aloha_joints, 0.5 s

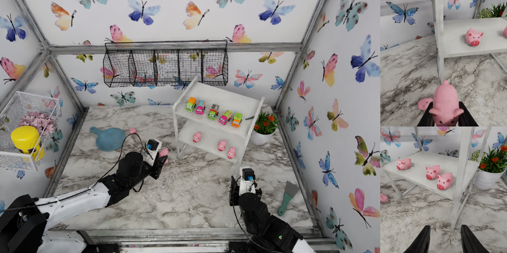R joints 47 16 21 -29 39 16, 206 -240 190, 94 6 -32, 6 -100 -1, 38. L joints -42 78 37 19 -6 -3, 317 47 173, 75 -54 -39, -58 -81 0, 25. Camera -122 -61 893, 63 -1 -77, -1 -100 0
[-0.739, 1.367, 0.644, 0.325, -0.101, -0.047, 0.29, 0.818, 0.280, 0.359, -0.507, 0.686, 0.287, 0.43]

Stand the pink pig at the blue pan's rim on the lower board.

[-0.840, 1.516, 0.881, 0.245, -0.247, -0.099, 0.24, 0.826, 0.284, 0.366, -0.529, 0.662, 0.282, 0.43]
